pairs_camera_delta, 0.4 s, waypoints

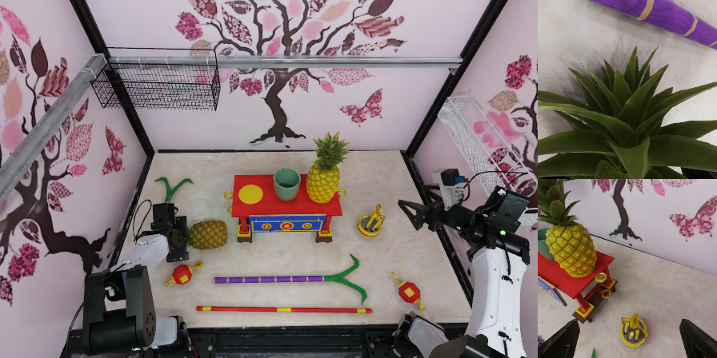R 382 45 714, -50 -40 77, 85 -40 34, 91. L -293 200 921, -5 19 98, -12 -98 18, 91. Camera 880, 0 -63 -77

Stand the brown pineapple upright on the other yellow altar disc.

R: position x=+0 y=+0 z=+0 grip=+1 | L: position x=+0 y=+0 z=-1 rotation rx=-0.2 ry=+0.0 rz=+0.0 grip=-42
